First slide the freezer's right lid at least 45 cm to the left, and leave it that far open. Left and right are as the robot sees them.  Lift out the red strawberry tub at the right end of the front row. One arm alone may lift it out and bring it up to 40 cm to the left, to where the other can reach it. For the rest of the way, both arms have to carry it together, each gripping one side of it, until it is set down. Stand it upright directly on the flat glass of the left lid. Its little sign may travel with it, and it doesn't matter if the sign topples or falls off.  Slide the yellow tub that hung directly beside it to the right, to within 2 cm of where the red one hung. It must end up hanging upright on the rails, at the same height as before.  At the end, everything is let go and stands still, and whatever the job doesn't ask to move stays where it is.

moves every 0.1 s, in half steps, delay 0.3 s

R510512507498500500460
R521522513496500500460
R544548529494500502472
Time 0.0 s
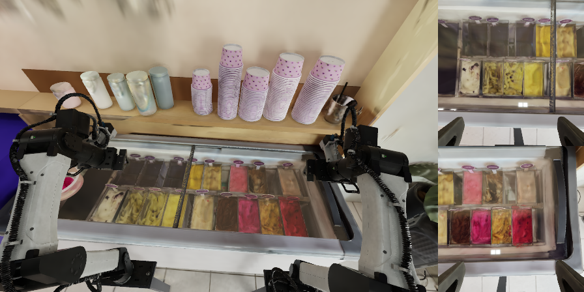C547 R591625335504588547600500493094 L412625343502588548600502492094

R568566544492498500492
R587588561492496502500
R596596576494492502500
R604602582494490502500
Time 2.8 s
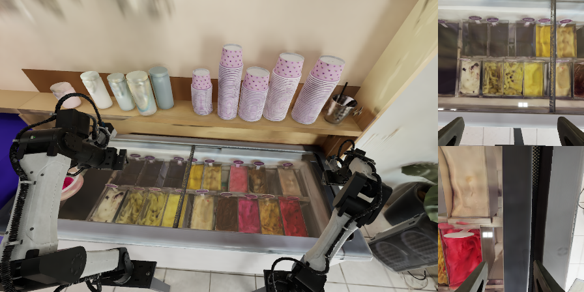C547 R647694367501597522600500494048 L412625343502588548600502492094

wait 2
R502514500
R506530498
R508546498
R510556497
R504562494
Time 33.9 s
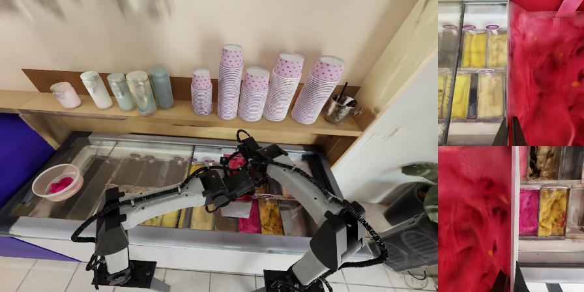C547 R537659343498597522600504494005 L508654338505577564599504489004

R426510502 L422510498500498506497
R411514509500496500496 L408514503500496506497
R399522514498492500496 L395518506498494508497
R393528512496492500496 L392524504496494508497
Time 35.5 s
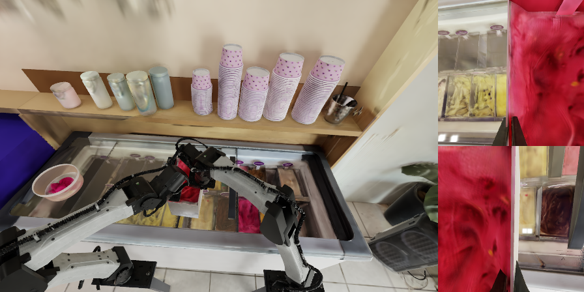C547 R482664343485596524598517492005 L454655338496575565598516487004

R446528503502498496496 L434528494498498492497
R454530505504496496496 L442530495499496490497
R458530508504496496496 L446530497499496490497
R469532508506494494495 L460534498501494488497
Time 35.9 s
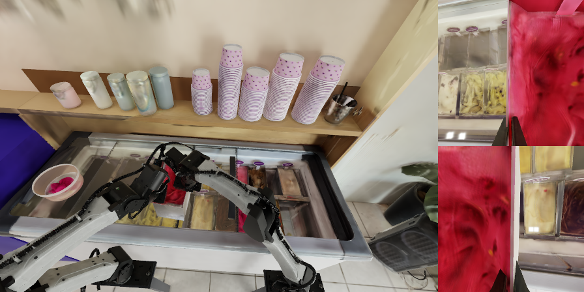C547 R469668342482596523598520491005 L441658338495576564597518486004

R477532513508492492495 L468534500503494486497
R493528516509492490495 L482532503503492486497
R499522520511492491495 L490526505505492486497
R505524520511492491495 L496524508505492486497
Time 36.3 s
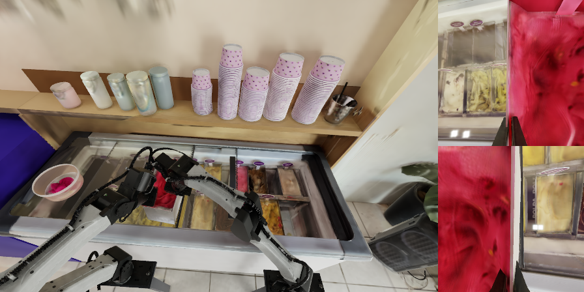C547 R462673340480596521597522490005 L434663336494578563597520484004

R507530518508490492495 L498530506503492488497
R505528516506490492495 L496526504503490490497
R505526512504490494495 L496522500501490490497
R508524508502490492495 L498520498499492490497
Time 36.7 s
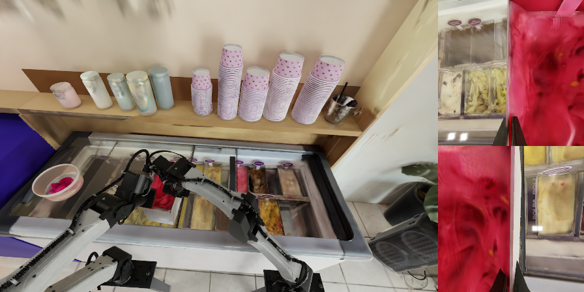C547 R461675341482595524597521489005 L432666337497577564597518484004

R508524508502490494495 L498520496497492490497
R508524506502490494495 L498520496497492490497
R508524506502490494495 L498520496497492490497
R508522506500490492495 L498518496497492490497
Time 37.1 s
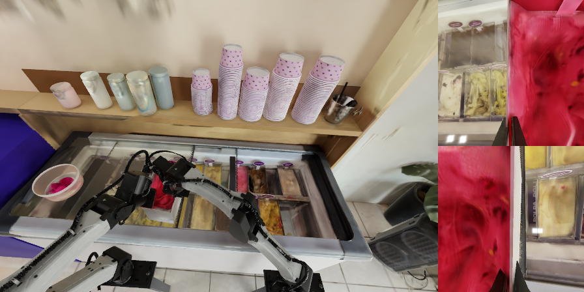C547 R460676341482595525597521490006 L432666338496576565597518484004

R508522504500490492495 L500518496497492490497
R508522504500490492494 L500516496497492490497
R508522504500490492495 L500516496497492490497
R510522505500490492494 L500516496497492490497
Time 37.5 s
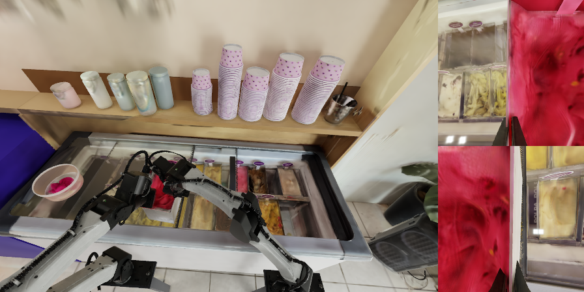C547 R460676342481595526597522490006 L432666338496575566597518485004

R510522505500492492494 L500516496497492490497
R510522505498492492494 L500516496496492492497
R510520503499494490494 L500516496496494492497
R510520501499494490494 L502516496496494492497
R510520501499496490494 L502516496496494492497
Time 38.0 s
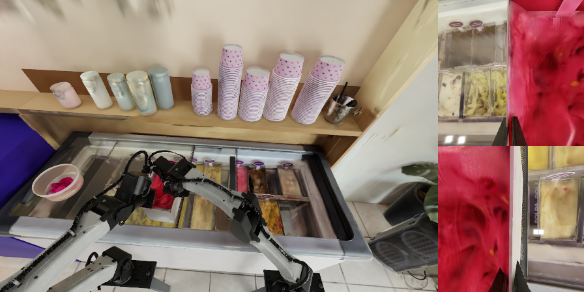C547 R460676342480595526597523492007 L432666338496575566597517486004

R510520501499496490494 L500516496496494492497
R510520501499496490530 L502516496496494492497
R510520501499496490530 L502516496496494492497
R518526497497502488521 L504512496496498494497
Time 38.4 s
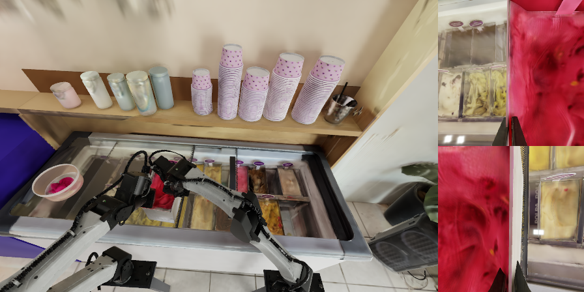C547 R460676342480595526597523492007 L432666338496575566598517486004

R533572480485510475500 L508508496
R536604472480512469500 L510506497
R538614468476514467500 L510506497
R538612468476514467500 L510504499
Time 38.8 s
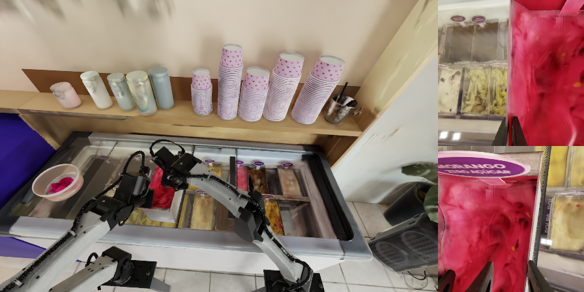C547 R456664347467589532594534502035 L430668337495576565599514491004

R538610468478514467500 L510504499
R540596466478512467500 L510504499
R542576466480510469500 L510502499
R550524467483506473500 L508502498
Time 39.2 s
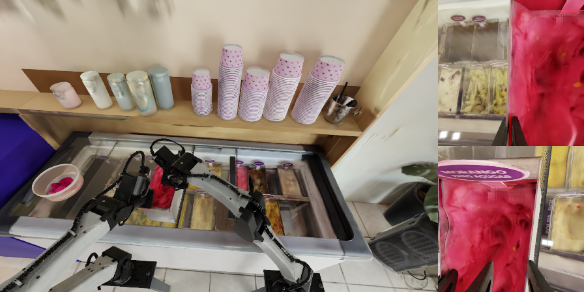C547 R456665347468589532594534500035 L430668337495576565599514491004

R556472465487506479500 L504504498498504496497
R580452472491504479500 L500506498498504494497
R604458476489504475500 L496508500498504492497
R643474484488502469500 L490512501499504490497
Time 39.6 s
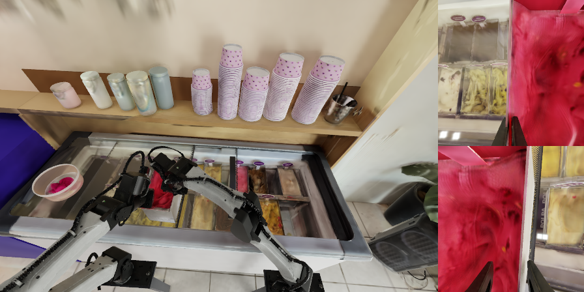C547 R457670344473592529596528497035 L430668337495576565599514491004

R664456497491498473500 L486514501499506488497
R688450513495498474500 L478516503499506488497
R725452519494500466500 L464516502499502490497
R737474519494504460500 L460510502
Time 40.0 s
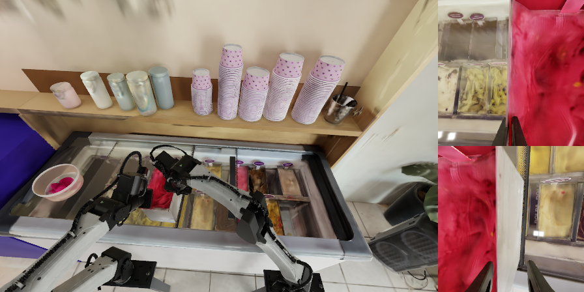C547 R462667341475593527596526497036 L430669337499576564599509490004

R708498502494500462500 L468510500498492500497
R689530485492498461500 L474510499496488500497
R677542480494496464500 L476508497496486500497
R675542486496498466500 L476508497498486500497
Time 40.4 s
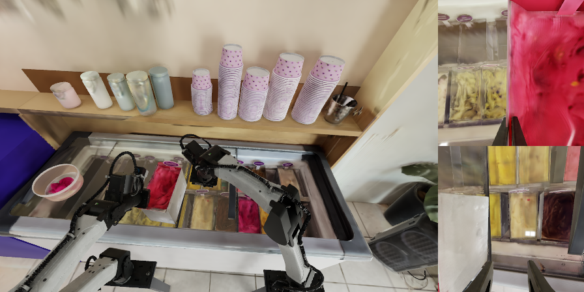C547 R491662346485595527598517493036 L429670338509576564598504482004

R677534496500502468500 L476506497498486500497
R673532496500502468500 L476508497498486500497
R673534494500502468500 L476510497496486500497
R673536492498500466500 L476510497496486500497
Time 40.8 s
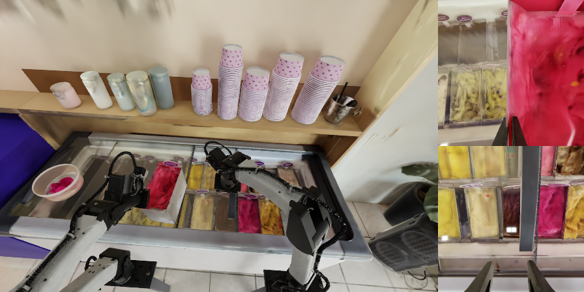C547 R520672343503597523600499492036 L429670338509576565598504482004

R673538490498500466500 L476510497496486500497
R669544489496500466500 L478508497496486500497
R665550487496500466500 L478508497496486500497
R651566488496498470500 L478508497498484500497
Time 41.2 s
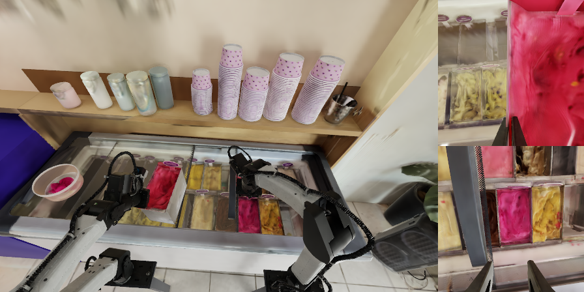C547 R545681343516596522598486487036 L428670338509576565598504481004

R637578490497496476500 L478506497498484500497
R615590492497494482500 L478508497498486500497
R600602498499492488500 L478510497496486500497
R584616501496492492500 L478510497496486500497
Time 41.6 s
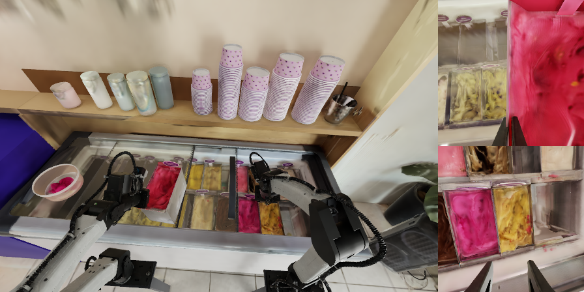C547 R566691342528594520596475484036 L428670338509576565598504481004

R576628498494492494500 L480510497496486500497
R560610499496492496500 L480508497496486500497
R548592503498492498500 L480508497498486500497
R532560504498494500500 L480508497498486500497
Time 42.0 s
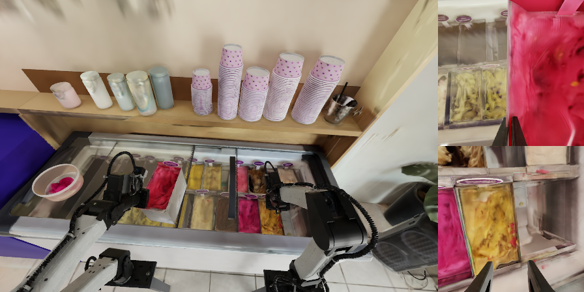C547 R581708341532593521594471484036 L428670338510576564598503481004

R522542499496494500500 L480508497498486500497
R513526491494496502500 L480510497496486500497
R507520480490496501500 L480510497496486500497
R506518472486498503500 L480510497496486500497
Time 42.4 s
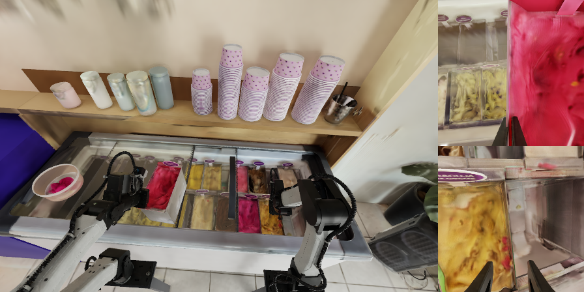C547 R588722342533591523594470485036 L428670338510576564598503481004

R506520466484498503500 L480508497498486500497
R506520464482500503500 L480508497498486500497
R506520462482500503500 L480508497496486500497
R504520464482500503500 L480510497496486500497
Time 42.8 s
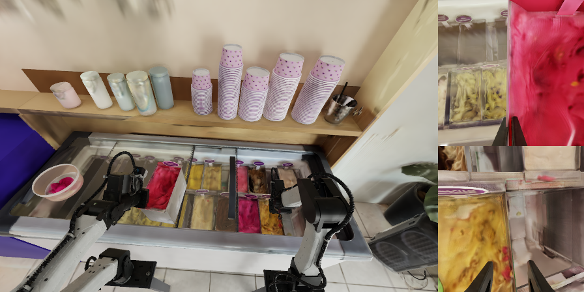C547 R589722345533590528594470485036 L428670338510576564598503481004

R502516468484498501500 L480510497496486500497
R500510472486500501500 L480506497498486500497
R501506480490500499500 L480508497498486500497
R501502488 L480508497496486500497
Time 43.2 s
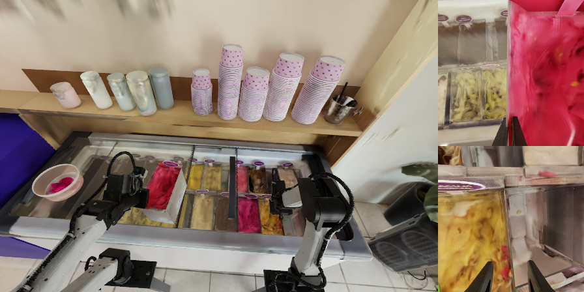C547 R590723344532591525594470486036 L428670338510576564598503481004

R500500496 L480510497496486502497
L480508497496486502497
L480506497498486500497
R502498504 L480506497498486500497
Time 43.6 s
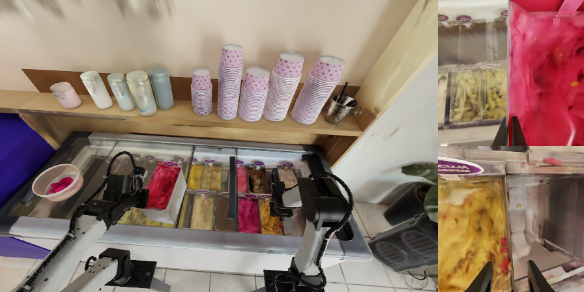C547 R589724341532592521595470488036 L428670338510576564598503481004

R500498504 L480506497498486500497
R502498504 L480510497496486502497
R500498504 L480510497496486502497
R502498504 L480508497496486500497
R502498504 L480508497498486500497
R502498504 L480506497498486500497
R498510506502500500464 L480508497496486502533
R494524506502500500464 L480510497496486502533
R489544509502500500485 L484504499498486500522
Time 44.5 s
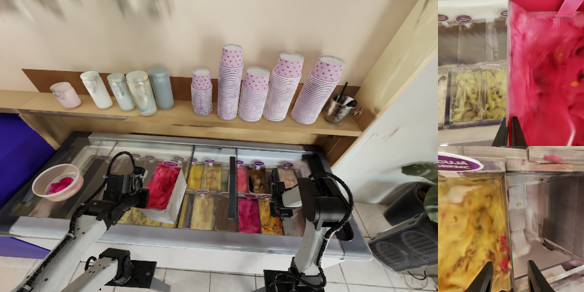C547 R589724340532593520595470488036 L428670338510576564598503481004

R485554517 L502500496
R487552525510502501500 L503490488
R488544535514502501500 L503480478
R492536544518502501500 L502468466
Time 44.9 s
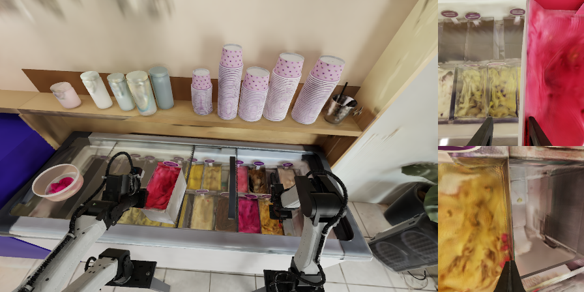C547 R589730337532593515595469490000 L425671338504576565599505488035

R495532546518502499500 L504452460
R504518542518502499500 L504434460
R512504539516502501500 L502420464502504496500
R526494538516502501500 L498402470506506496500
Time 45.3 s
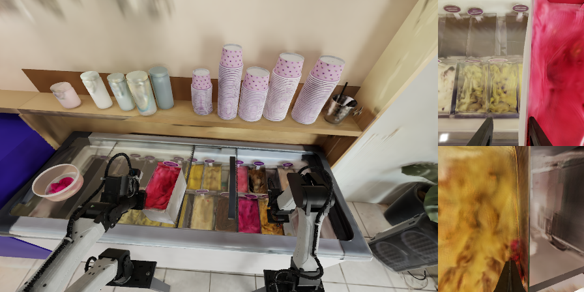C547 R589740336532594514595469491000 L424670334503578563599505490035

R538492534514500499500 L491386477510506497500
R532494530512500501500 L493396488514506497500
R541494526510498499500 L495394490514510497500
R563492526510500495500 L501396484512514495500
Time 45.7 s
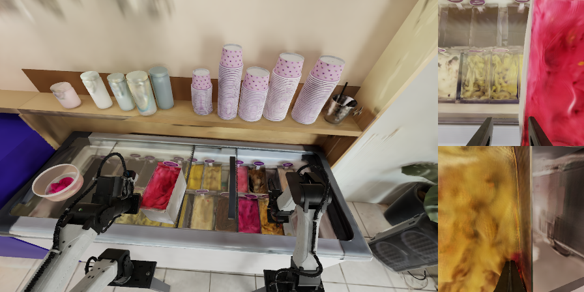C547 R591742338532594516595470488000 L421662328501581558600505492036

R567490524510502493500 L507400490514514495500
R585488523509504484500 L509394490516518493500
R599486522509504480500 L509396486512518493500
R595486521509504478500 L507404490512518495500
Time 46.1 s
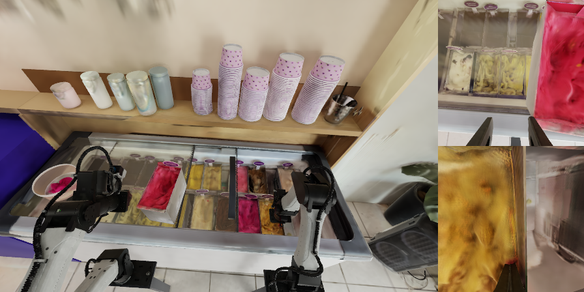C547 R592742339524596517597477490000 L416652325497580560600506496036

R605486522509506478500 L518428499514520495500
R613486524507506476500 L528456504512522495500
R621486525507506478500 L528464508512518495500
R629484525507506476500 L523460513516516495500
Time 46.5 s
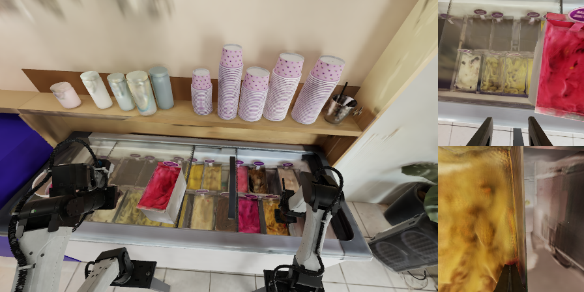C547 R599743338522596518598480491000 L413640322497580560600506496036

R631482523507506476500 L523458515518514495500
R631482523507506476500 L521456517518514495500
R621482523507506478500 L519460517516512497500
R613482522507506478500 L513472513514508497500
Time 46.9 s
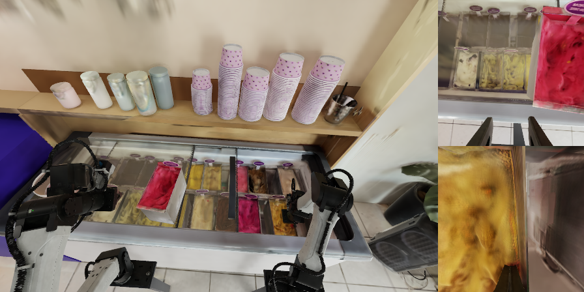C547 R610743339521596518598480491000 L414641321500581559600505493036

R599480524507504478500 L509486511508506498500
R589480523507504478500 L504492508506502500500
R559472517507504478500 L502494506
R535466514507506478500 L500494506
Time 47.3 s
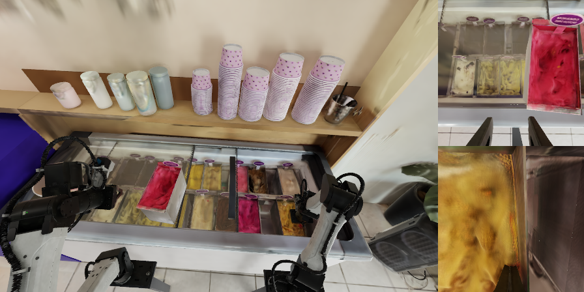C547 R620744339522596518597480491000 L416637322504578563599503490036

R520440509509506478500 L498496502
R506414504509506480500
R501388512511506483500
R499378522513506487500
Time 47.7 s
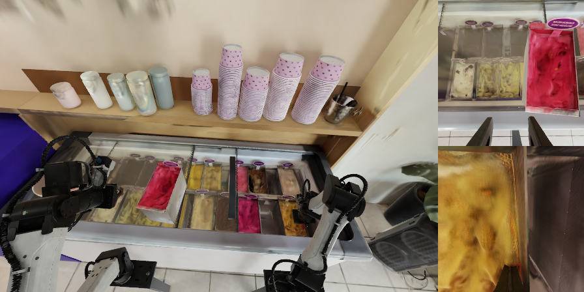C547 R621743337523596516597478491000 L417636323505576564599504489036

R491384514509504490500
R486422497502504496500
R477430483498502506500
R473428476497502514500
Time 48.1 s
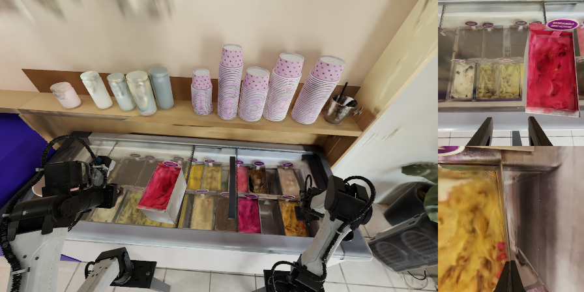C547 R622729339530593521595472489000 L417636323505576564599504489036

R469408478501500518500
R475424489505500514500
R472424490505498518500
R471424486503498522500
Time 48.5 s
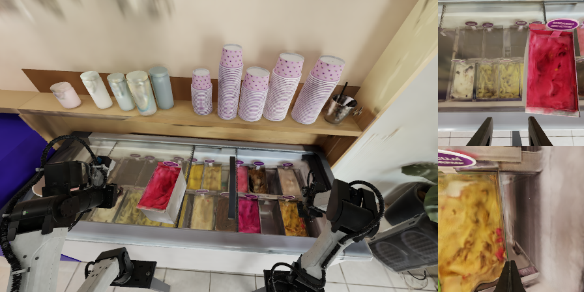C547 R620718337529594519595472490000 L417636323505576564599504489036

R471408488505496522500
R480414501509496517500
R480420503509496517500
R478436499505494516500
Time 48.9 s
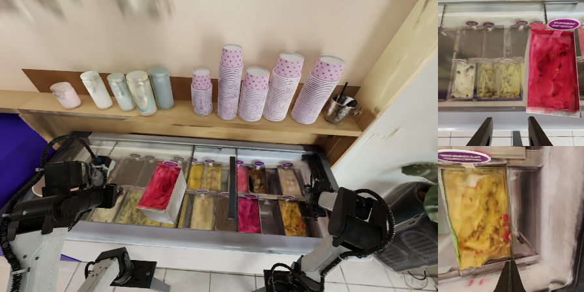C547 R616707334521596518598480490000 L416636323504576564599504489036

R478438499505494516500
R482438503507494512500
R486440507509496511500
R488446507510496509500
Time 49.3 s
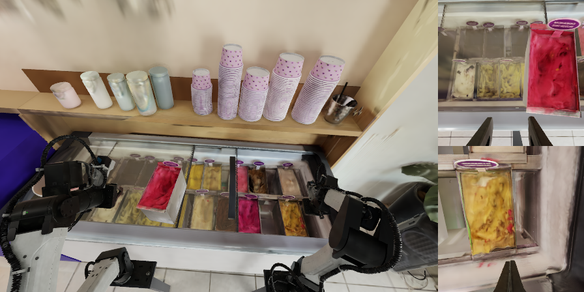C547 R614700333515597519599486491000 L416636323504576564599504489036

R489450509510496507500
R491452510510496507500
R493450512512496505500
R493448512512496505500
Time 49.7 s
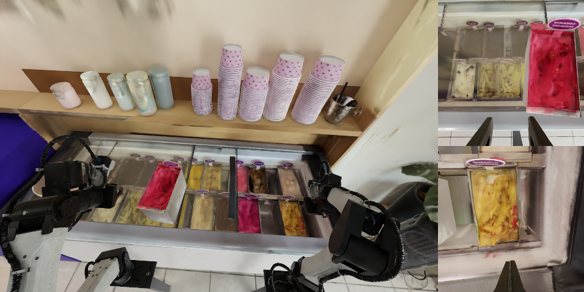C547 R613696332511598518599490491000 L416636323504576564599504489036

R495452514512496503500
R497458516512496503500
R497464516512496503500
R497466516512496503500
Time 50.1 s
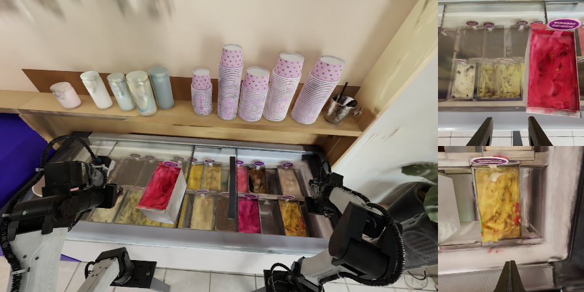C547 R612693331509598517599492492000 L416636323504576564599504489036

R499466518514496501500
R499466518514496501500
R501470518512498499500
R501480512508498500500
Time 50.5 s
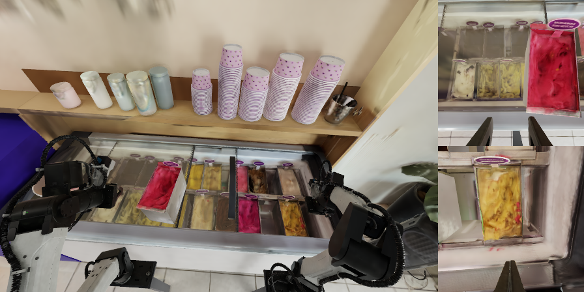C547 R612692331508598518599493492000 L416636323504576564599504489036

R500494506
hold
R498502498
hold
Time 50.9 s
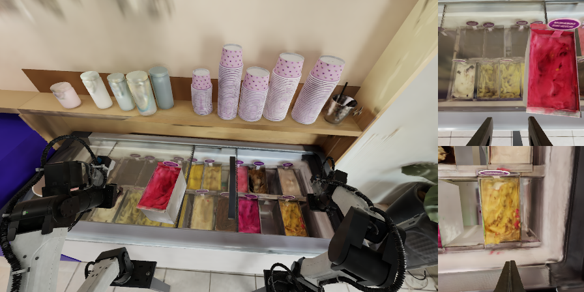C547 R612688333508597523600494493000 L416636323504576564599504489036

hold
R500502498500502500540
R500502498500500500540
R500502498500500500540
R500502498500500500518
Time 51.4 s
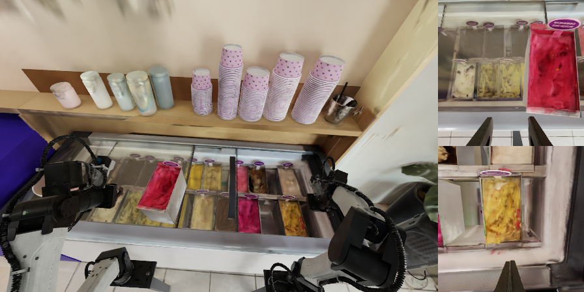C547 R612688333507597523600494493013 L416636323504576564599504489036

R500502498500500500511
hold
hold
R498502498
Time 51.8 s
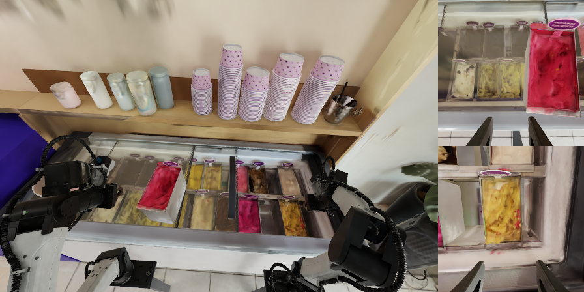C547 R612688333507597523600494493055 L416636323504576564599504489036

R498502498
R498504498
R498502498
R498502498
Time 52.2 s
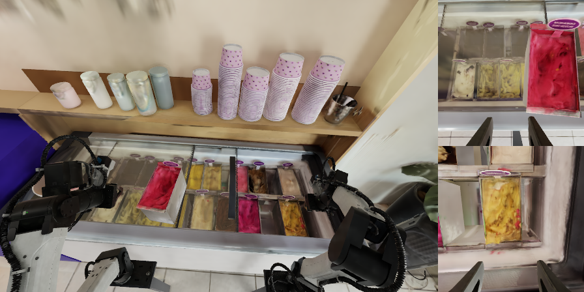C547 R612688333507597523600494493055 L416636323504576564599504489036

R498504498
R498502498
R498502498
R498502498
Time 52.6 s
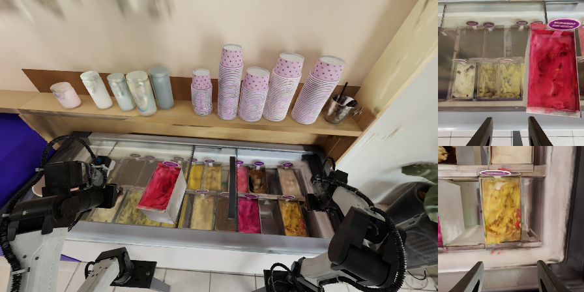C547 R612688333507597523600494493055 L416636323504576564599504489036

R498502498
R498502498
hold
hold
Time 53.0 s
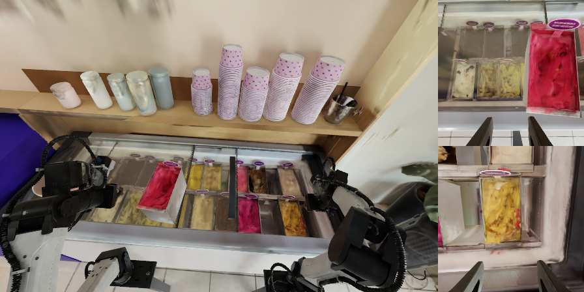C547 R612688333507597523600494493055 L416636323504576564599504489036

hold
hold
hold
hold
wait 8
done
